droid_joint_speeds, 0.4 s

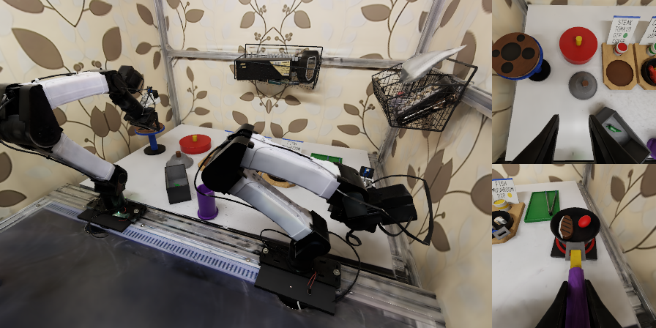R joints -80 37 19 -47 -50 -59, 151 -419 98, 80 -13 -59, -16 -99 0, 22. L joints 6 56 55 -55 4 6, 257 322 199, 57 -1 -82, -1 -100 0, 44. Camera -390 -300 533, 80 29 -52, 34 -94 0

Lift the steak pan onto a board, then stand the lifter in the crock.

[0.54, -0.26, 0.21, -0.10, 0.18, 0.45, 1.00, 0.00, 0.00, 0.00, 0.00, 0.00, 0.00, 0.52]
